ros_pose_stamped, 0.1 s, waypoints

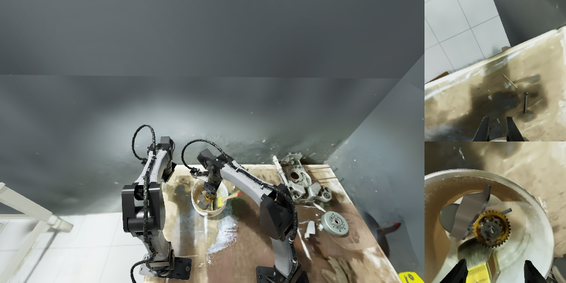R 316 81 110, 13 12 -98, 94 -33 8, 56. L 331 306 125, 8 16 -98, 96 -26 3, 19. Camera -79 66 854, 68 4 -73, 9 -100 3
right_pose: {position: {x: 0.3164, y: 0.0810, z: 0.1101}, orientation: {x: -0.810, y: -0.580, z: -0.089, w: 0.012}}
right_gripper: {position: 0.0556}
left_pose: {position: {x: 0.3309, y: 0.3061, z: 0.1254}, orientation: {x: -0.790, y: -0.607, z: -0.082, w: 0.041}}
left_gripper: {position: 0.0185}

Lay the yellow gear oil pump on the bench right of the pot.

right_pose: {position: {x: 0.3132, y: 0.0849, z: 0.1026}, orientation: {x: -0.802, y: -0.593, z: -0.077, w: 0.016}}
right_gripper: {position: 0.0547}
left_pose: {position: {x: 0.3267, y: 0.3083, z: 0.1463}, orientation: {x: -0.790, y: -0.606, z: -0.088, w: 0.033}}
left_gripper: {position: 0.0192}
